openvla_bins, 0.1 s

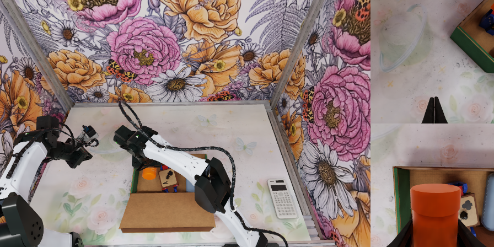R -140 154 855, 0 39 92, 100 -3 2, 53. L -372 127 833, 36 29 89, 72 52 -46, 0. Camera 897, 0 -63 -77

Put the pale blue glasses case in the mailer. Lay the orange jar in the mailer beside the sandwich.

126 130 128 128 128 128 117 128 128 128 128 128 128 0
